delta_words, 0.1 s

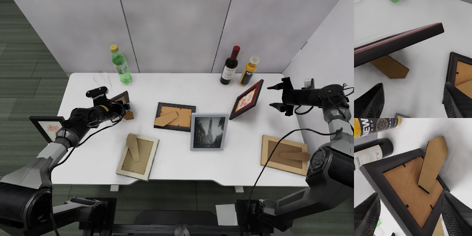R 384 656 420, -36 76 54, 23 64 -74, 61. L -238 671 372, 15 81 57, 95 -27 14, 59. Camera 848, -1 90 44, 100 1 0

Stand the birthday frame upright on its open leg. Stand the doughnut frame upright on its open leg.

R left 11 up 15 away 1 tipaway 2 ccw 8 tipright 9 open 1 L right 1 up 15 near 7 tipnear 4 cw 8 tipleft 9 open 1
